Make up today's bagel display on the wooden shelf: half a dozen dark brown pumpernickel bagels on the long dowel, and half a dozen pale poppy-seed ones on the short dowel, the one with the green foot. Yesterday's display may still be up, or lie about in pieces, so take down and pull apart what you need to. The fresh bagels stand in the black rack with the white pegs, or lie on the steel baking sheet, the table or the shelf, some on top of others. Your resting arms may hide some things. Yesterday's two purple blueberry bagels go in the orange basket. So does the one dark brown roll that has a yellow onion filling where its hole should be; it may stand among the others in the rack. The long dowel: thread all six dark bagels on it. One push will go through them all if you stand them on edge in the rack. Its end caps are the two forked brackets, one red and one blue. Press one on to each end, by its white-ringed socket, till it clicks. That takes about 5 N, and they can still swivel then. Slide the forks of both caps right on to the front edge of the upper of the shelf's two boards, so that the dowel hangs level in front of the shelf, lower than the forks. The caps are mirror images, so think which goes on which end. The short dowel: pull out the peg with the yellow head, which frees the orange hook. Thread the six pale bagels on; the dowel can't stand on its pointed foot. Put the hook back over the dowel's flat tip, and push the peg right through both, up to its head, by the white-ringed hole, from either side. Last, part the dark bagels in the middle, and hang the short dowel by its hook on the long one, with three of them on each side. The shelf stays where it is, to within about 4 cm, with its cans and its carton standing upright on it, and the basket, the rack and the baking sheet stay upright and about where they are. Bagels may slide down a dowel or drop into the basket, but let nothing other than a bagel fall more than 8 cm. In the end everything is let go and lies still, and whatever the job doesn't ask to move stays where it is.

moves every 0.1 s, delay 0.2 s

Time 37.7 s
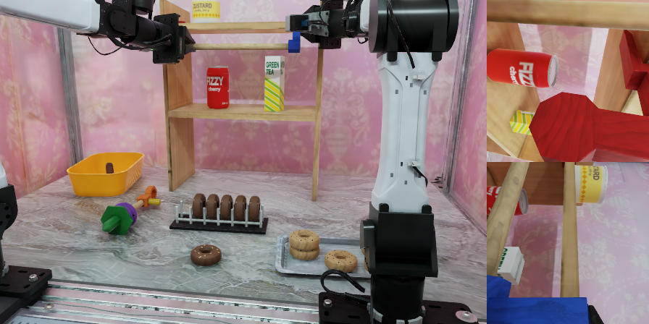C514 R530479498431498572500400497029 L470490502551516585504401517013

R511500491497500501490 L496499492
R512500492 L496499493
R515500493 L494499493
R517500493 L494499494
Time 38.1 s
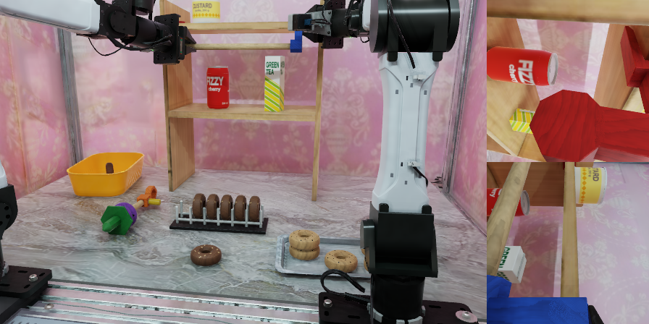C514 R531479497430499571500400498029 L471490501552516584504401516013

R519500494498502501490 L493499494
R522500495498503501490 L492499495
R525500496498505501490 L492499497
R524500497498506501490 L493499499
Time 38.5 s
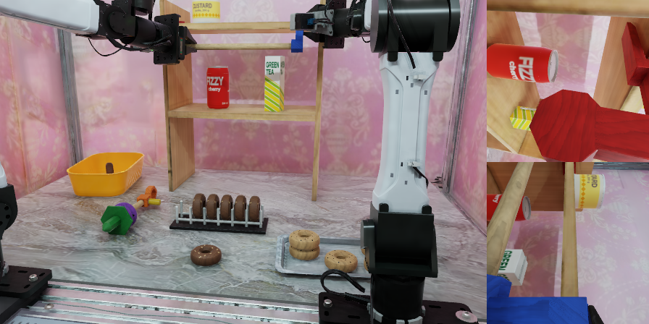C514 R531479496427499568500400499029 L471490500552516584504401516013

R514500497498504501490 L498500500
R502500495 L503501501
R500500495 L504500501
R500500495 L504500501
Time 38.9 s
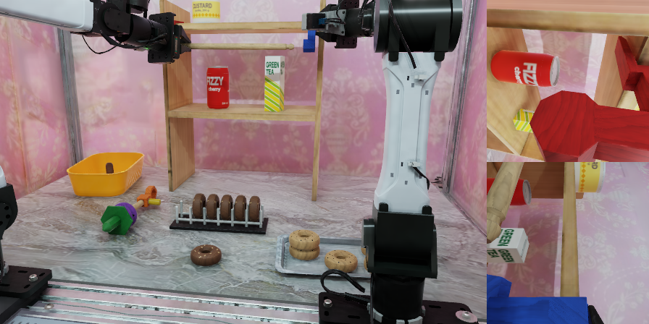C514 R538479496431499572500400499029 L468490500550517585505402517013

R500500495 L504500501
R499500495 L504500501
R499500496 L504500501
R499500497 L504500501
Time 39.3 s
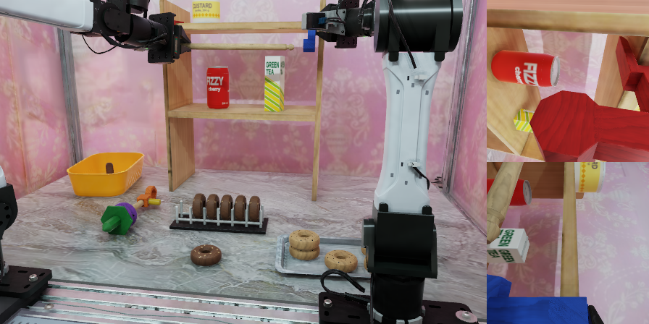C514 R538479496431500573500400500029 L468490500550517585505402517013

L503500501
L503500501
L502500501
hold
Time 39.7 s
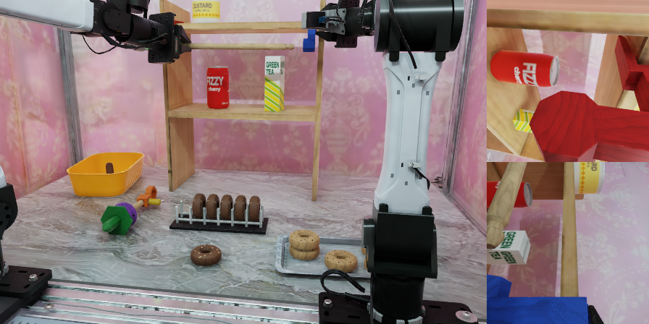C514 R538479495431500573501400501029 L468490500550517585505402517013

hold
hold
hold
R500500500500500500520
R500500500500500500520
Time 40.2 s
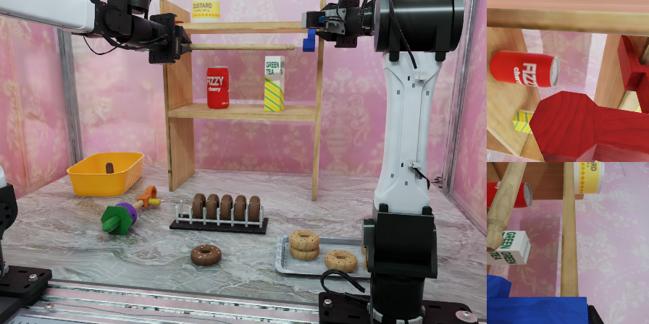C514 R538479495431500573501400501029 L468490500550517585505402517013

R500500500500500500514
hold
hold
hold
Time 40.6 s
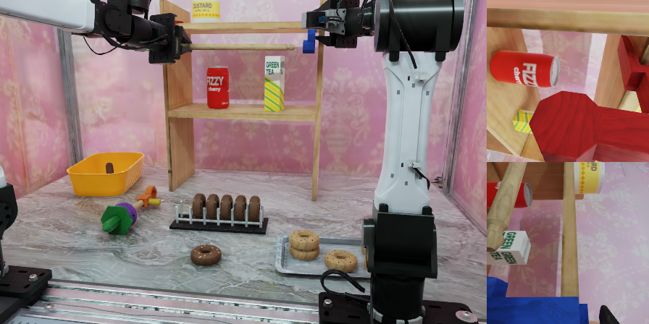C514 R538479495431500573501400501048 L468490500550517585505402517013

R506500496501499499500 L500499499500502500490
R512500492501498499500 L500499497499505500490
R520501483500498500500 L499499495500507500490
R527501474499498500500 L497500495500507501490
R519514463492498503500 L494500495500507501490
R508526456486497506500 L494500493500507501490
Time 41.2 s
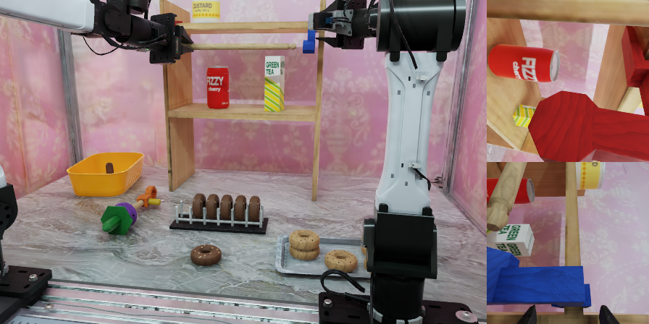C514 R544480492432501574501400502048 L469490500554517582505402517013

R491548459476497509500 L493500492500507502490
R483561466470498512500 L493499490501507502490
R479573478464498513500 L492500490501507502490
R476580486461499513500 L492500490501507502490
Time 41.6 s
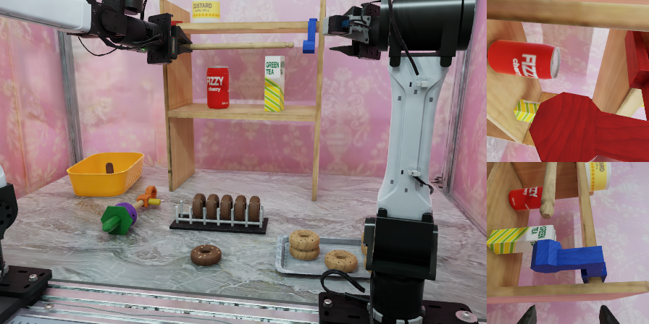C514 R546490478433508574508402518048 L468490500559517579505402518013

R474582490459500511500 L493499489501507502490
R474583488459501509500 L493499489501507502490
R475583484458501506500 L493500489501507502490
R476585479457501505500 L492500489501507503490
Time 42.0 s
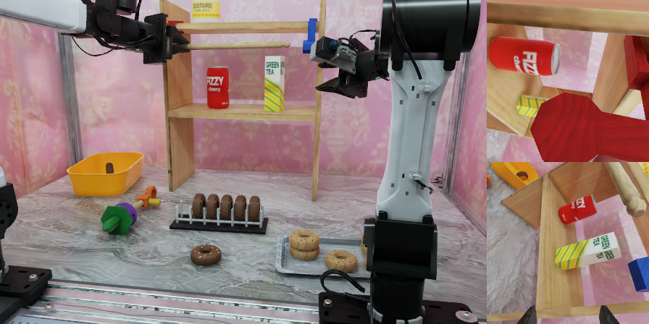C514 R537512473430526566517416552048 L467490499564517575505402517013

R477584471456501503500 L493500489501508503490
R476582464456500502500 L493500489501508503490
R475578460455500500500 L493500489501508502490
R474576457454500499500 L493500488501507502490
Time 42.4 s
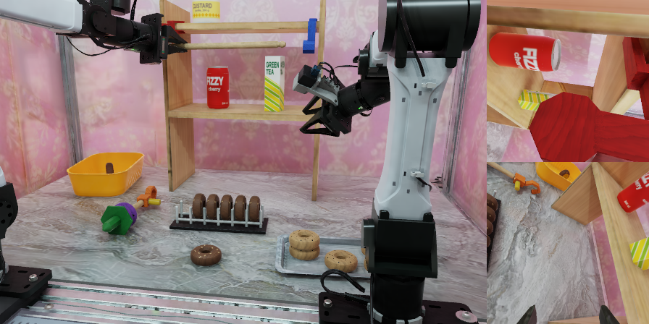C514 R529535466429548552520443580048 L466490498568517571507402517013

R472569465456499497500 L492500489501507502490
R471563473458499496500 L491500489501506502490
R475548485467498496500 L493500491501504502490
R479531496476499496500 L495500491501503502490
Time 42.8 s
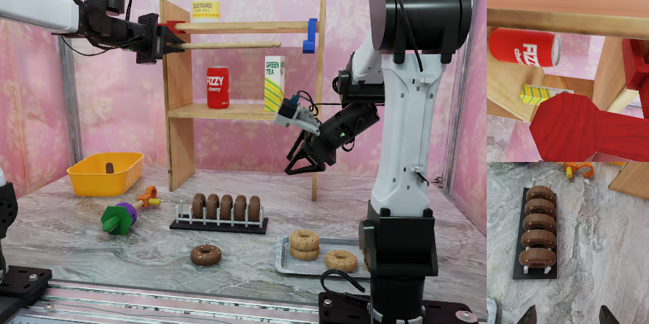C514 R520557456430566526517480597048 L464490498573516567508402516013

R488514501486500498500 L496500491501502502490
R493506500492500500500 L496500492
R498504497494500501500 L495500492
R498503496494499501500 L495500493
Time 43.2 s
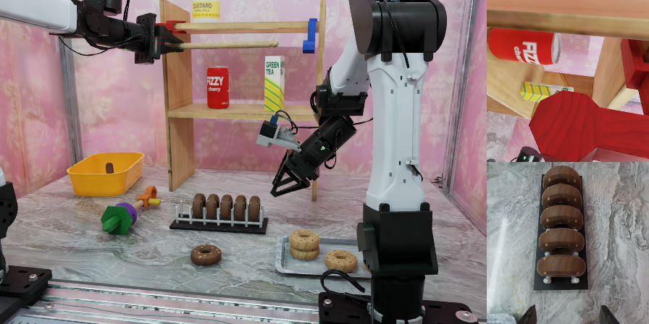C514 R515563456432572515515495599048 L464490497574516565508402516013

R498503497495499501500 L495500494
R498503497495499501500 L497500497
R498503498496499501500 L499503499
R498501498497499501500 L500503500
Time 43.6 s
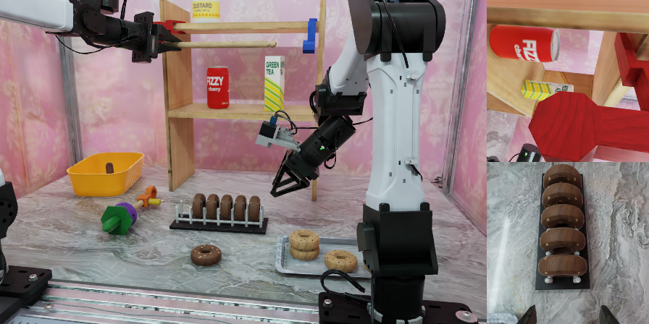C514 R515564456433573513516497599048 L463489495574516565509401514013

R498499499 L500502500
R498498499
R498499499
R498499500
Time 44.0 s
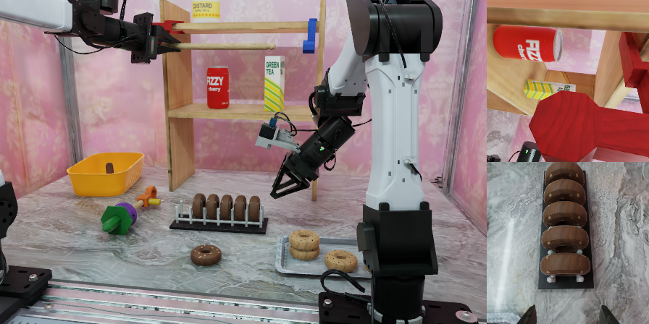C514 R515565455433573511516500599048 L463490495574517565510402515013

R498499500
R498499500
hold
hold
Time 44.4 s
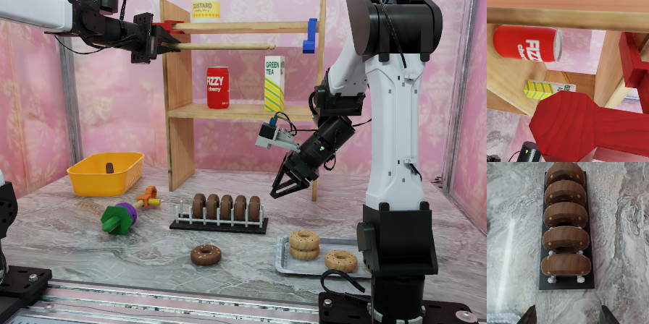C514 R515564455432573510516500599048 L463490495574517565510402515013

hold
hold
hold
R493506504502501501521
R486512507503501502521
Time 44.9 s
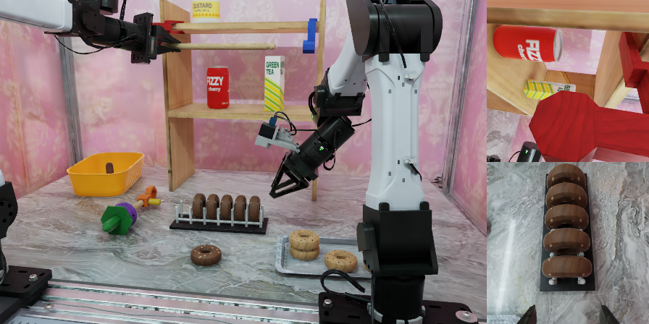C514 R514564455432572510515501599048 L463490495574517565510402515013

R481519506502501502511
R480525503
R482525501498503501500
R484522502499503500500
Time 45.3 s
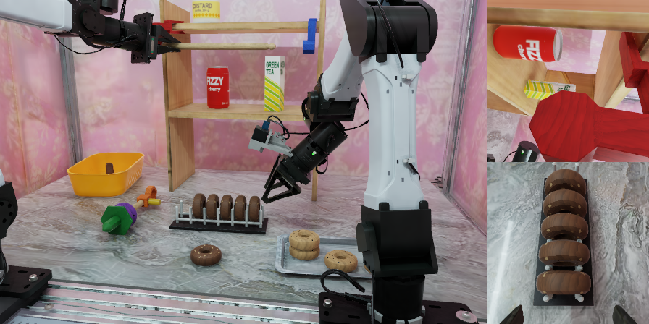C514 R509568456431571510513498599068 L463490495574517565510402515013

R489518502499503500500
R493515501499503499500
R498511500499503499500
R501508500498503498500
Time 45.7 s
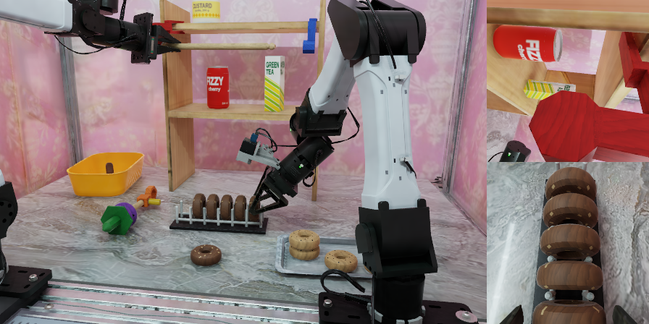C514 R503573456429570509512499599068 L463490495574517565510402515013

R503507499498503498500
R504507498498503498500
R503506499499503498500
R504506499499502498500
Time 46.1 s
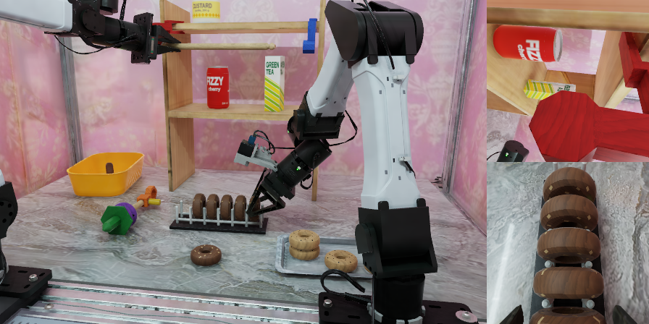C514 R503574456429570510513499599068 L463490495574517565510402515013

R504506499499502498500
R503504499
R502504499
R502502500
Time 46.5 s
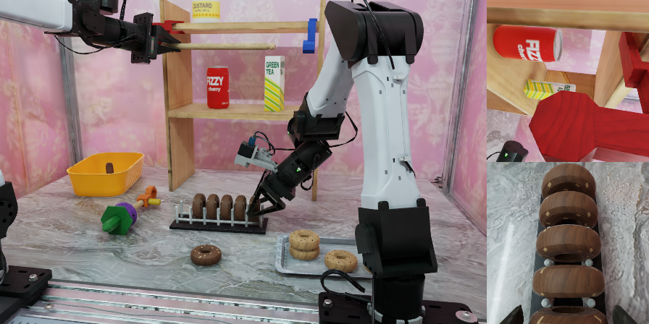C514 R503575456430571510514500599068 L463490495574517565510402515013

hold
hold
hold
R500499500500500500475
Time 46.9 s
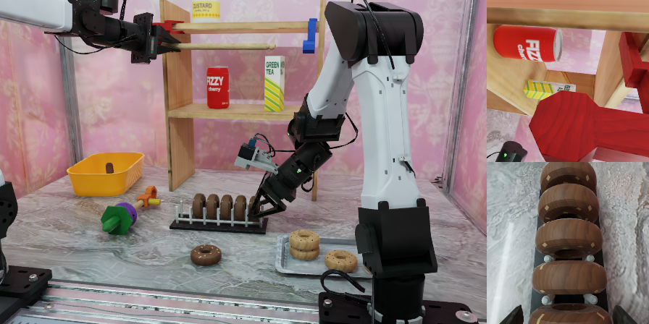C514 R504575456431571510515500599068 L463490495574517565510402515013

R500499500500500500475
R500500500500500500487
R500500499499500500489
R500500499499500500489
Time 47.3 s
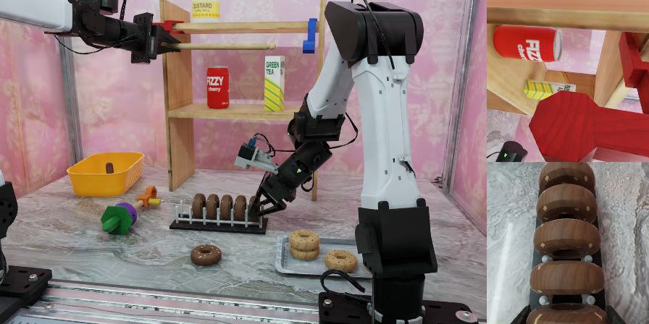C514 R504575456431571511515500599055 L463490495574517565510402515013

R500500499499500500489
R501489496498500500490
R501478494497500499490
R501463496
R501450499
R503439504505502499490
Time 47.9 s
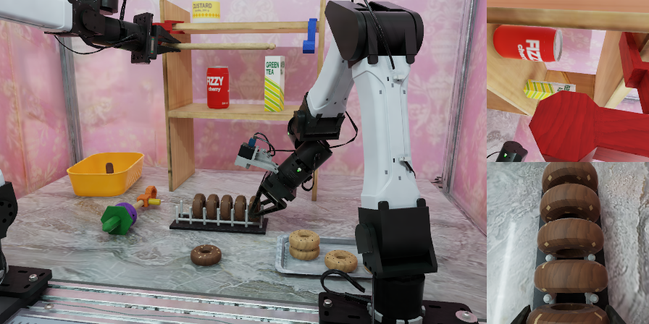C514 R504573454432572508515504599055 L463490495574517565510402515013

R506437503507504498490
R513431502510507497490
R518425502513510496490
R521420504516512496490
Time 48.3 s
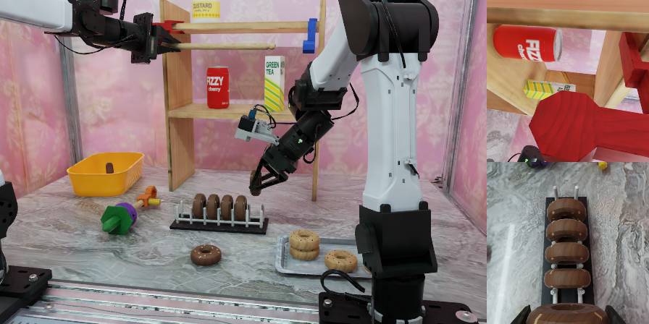C514 R505556455433573513517498598055 L463490495574517565510402515013

R524417505517513495490
R524418506517513495490
R524420506517514495490
R525422504517514495490
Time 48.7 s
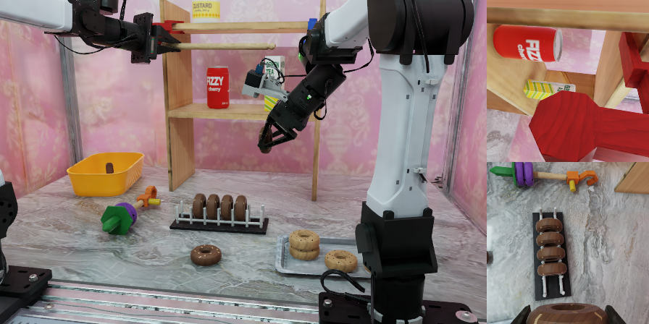C514 R511532457439572533528480594055 L463490495574517565510402515013

R525421503517514495490
R524424503517513495490
R522429503516512496490
R517443502513509497490
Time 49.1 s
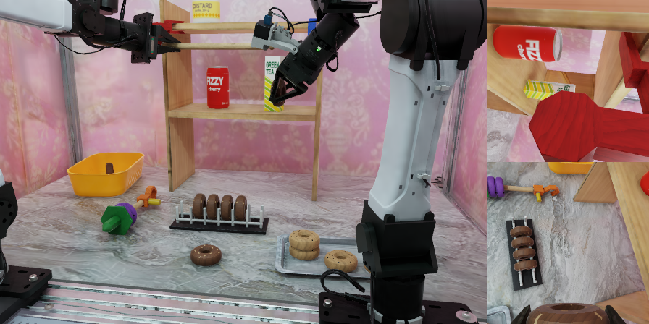C514 R517508460447567552537463585055 L463490495574517565510402515013

R514454501511508498490
R509470500508505499490
R507482501506504499490
R505487501504503500490
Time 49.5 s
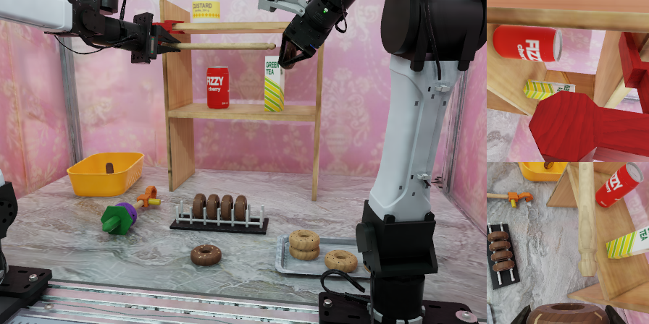C514 R521495460452563562541454579055 L463490495574517565510402515013

R504487501505502500490
R503486502505502500490
R503485502506502500490
R503485502506501501490
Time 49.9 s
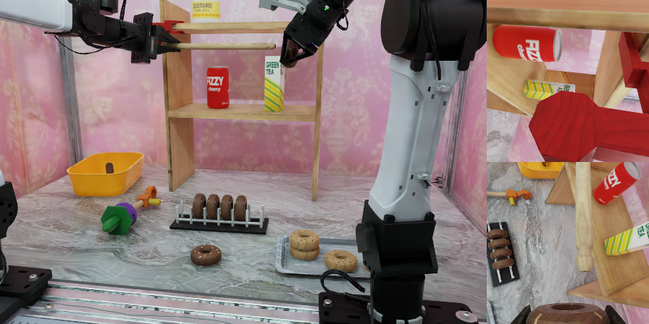C514 R521495460454564561542455579055 L463490495574517565510402515013

R502488502505501501490
R501490501504500501490
R499492500503500501490
R498495500
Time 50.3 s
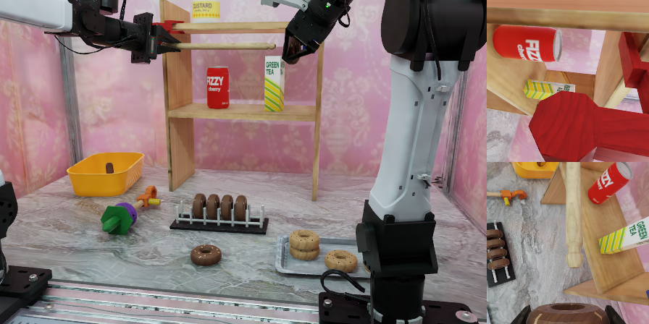C514 R522493461455562564543452577055 L463490495574517565510402515013

R499498500
hold
hold
R499502500
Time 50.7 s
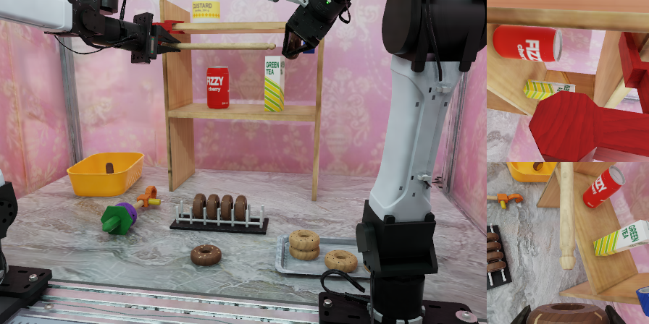C514 R522491461455560566544451575055 L463490495574517565510402515013

R499502500
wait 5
R496501503
R492501507500501500490
R489501509
R486501510500500500490
R492501509
R497500507
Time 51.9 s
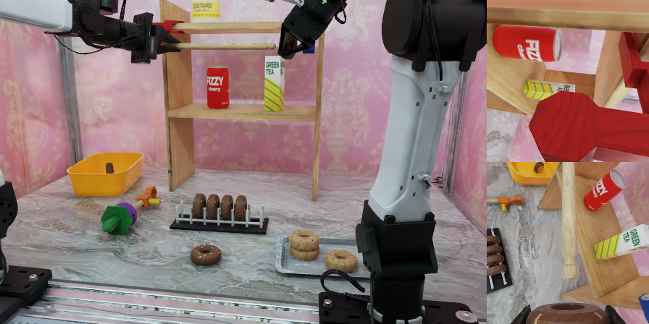C514 R519492461454560565543451576055 L463490495574517565510402515013

R500500505
R500500504
R500500504
R500500504
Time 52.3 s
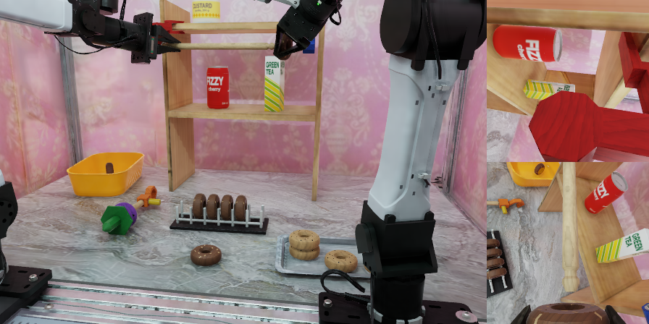C514 R518492462454560565544452576055 L463490495574517565510402515013

R500500503
R500501502
hold
hold
hold
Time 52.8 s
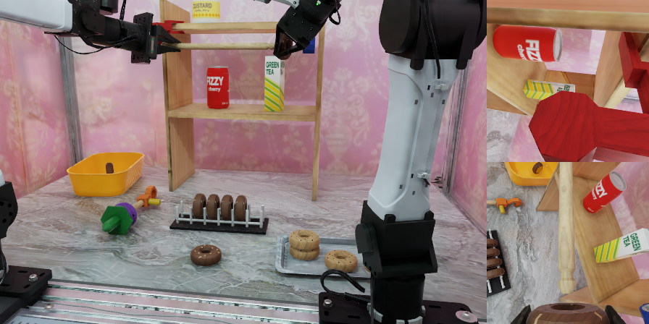C514 R518492463454560566544451575055 L463490495574517565510402515013

R497500501
R494499502
R492499503
R492499504
R489499507
R485499510
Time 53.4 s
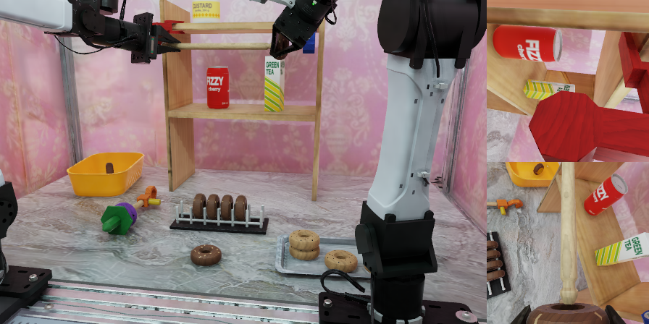C514 R516492464454560565543451576055 L463490495574517565510402515013

R483499511
R483498510
R488497508
R493498505
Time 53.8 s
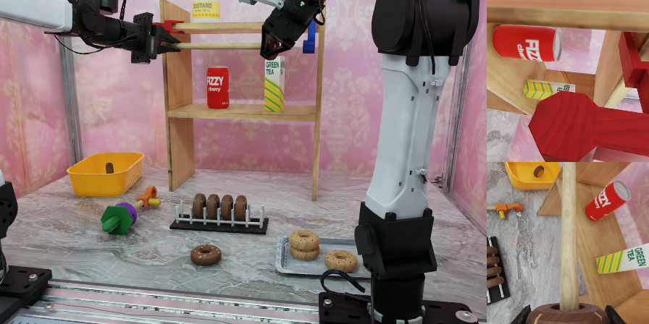C514 R510492467454561565543451576055 L463490495574517565510402515013

R494498504
R494499504
R493498505
R492499505
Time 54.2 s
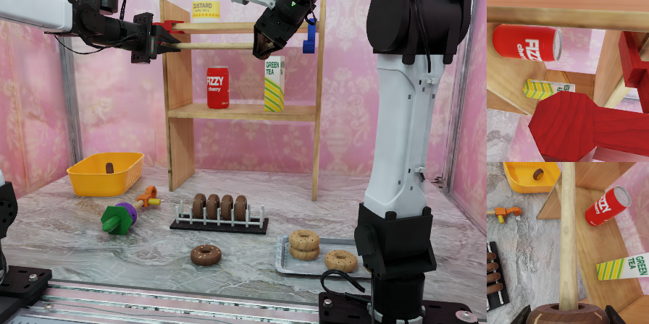C514 R508492468454561565543451576055 L463490495574517565509402515013

R493498505
R496499504
R498499503
hold
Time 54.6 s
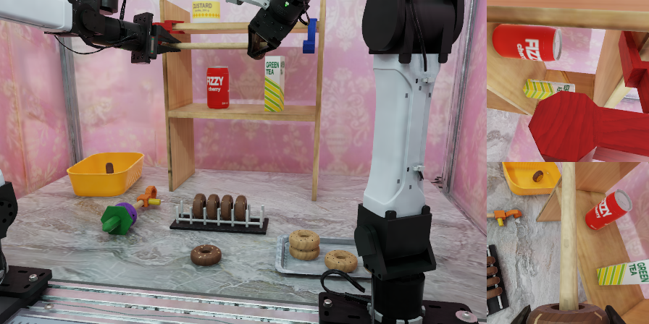C514 R505492470454561565543451576055 L463490495574517565509402515013

hold
hold
R500499501501500501520
R500499500501500501520
R500500500500500500514
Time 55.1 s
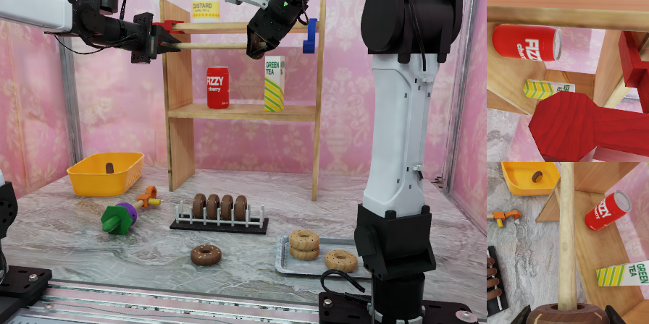C514 R505491470454560565544451575060 L463490495574517565509402515013

R501502499
R501502498
R501502498
R506498489498500499500
